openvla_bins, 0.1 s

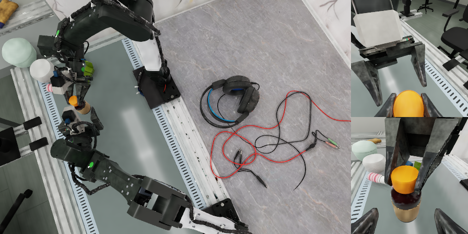R -334 -14 804, -24 -83 50, 97 -24 6, 81. L -343 -53 773, -9 98 20, -99 -10 4, 33. Camera 876, 0 -25 -97

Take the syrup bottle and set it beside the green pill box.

128 125 130 127 129 129 212 128 128 128 128 128 128 56
